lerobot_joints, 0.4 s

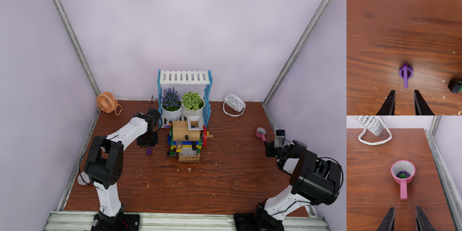R joints -36 97 32 29 -30 -20, 364 -462 58, 86 -1 -51, 0 -100 1, 30. L joints -21 107 81 -60 -7 -28, 343 191 76, 10 9 -99, 12 -99 -7, 26. Camera -115 58 882, 64 0 -77, 0 -100 0
{"right_j1.pos": -36.0, "right_j2.pos": 96.6, "right_j3.pos": 31.9, "right_j4.pos": 28.9, "right_j5.pos": -29.8, "right_j6.pos": -19.7, "right_grip.pos": 32, "left_j1.pos": -20.7, "left_j2.pos": 106.8, "left_j3.pos": 80.7, "left_j4.pos": -59.6, "left_j5.pos": -6.8, "left_j6.pos": -28.0, "left_grip.pos": 29}

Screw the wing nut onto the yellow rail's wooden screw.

{"right_j1.pos": -36.4, "right_j2.pos": 98.4, "right_j3.pos": 31.5, "right_j4.pos": 31.1, "right_j5.pos": -30.7, "right_j6.pos": -20.0, "right_grip.pos": 33, "left_j1.pos": -18.3, "left_j2.pos": 109.5, "left_j3.pos": 82.6, "left_j4.pos": -62.6, "left_j5.pos": -1.0, "left_j6.pos": -29.5, "left_grip.pos": 28}
